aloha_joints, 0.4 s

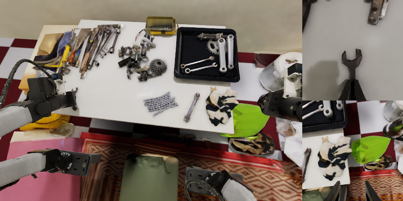R joints -27 75 64 -56 -8 -18, 277 -413 174, 42 -5 -90, -12 -99 0, 38. L joints 9 79 27 -8 -3 -6, 282 354 15, 48 13 -87, 27 -96 0, 9. Camera 102 -84 618, 32 9 -94, 12 -99 -6
[0.154, 1.378, 0.466, -0.138, -0.056, -0.104, 0.09, -0.470, 1.302, 1.119, -0.973, -0.147, -0.317, 0.41]

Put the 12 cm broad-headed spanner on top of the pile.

[-0.014, 1.219, 0.609, -0.450, -0.120, -0.213, 0.00, -0.470, 1.302, 1.119, -0.973, -0.147, -0.317, 0.42]
